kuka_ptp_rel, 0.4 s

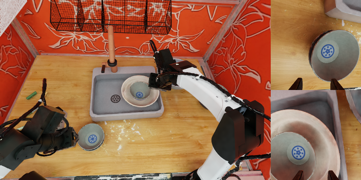R joints 21 106 89 -48 2 27, 417 -147 136, 40 13 -91, -8 -98 -17, 33. L joints -30 51 43 -61 3 -42, 164 200 129, 29 -24 -93, 17 -94 29, 39. Camera 0 0 717, 56 -7 -83, -3 -100 7

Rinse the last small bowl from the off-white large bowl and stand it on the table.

R: PTP_REL {A1 0.04, A2 -0.02, A3 0.01, A4 -0.04, A5 -0.01, A6 0.05}
R: GRIP(33.5)
L: PTP_REL {A1 0.06, A2 0.05, A3 -0.04, A4 0.01, A5 -0.04, A6 0.12}
L: GRIP(38.1)
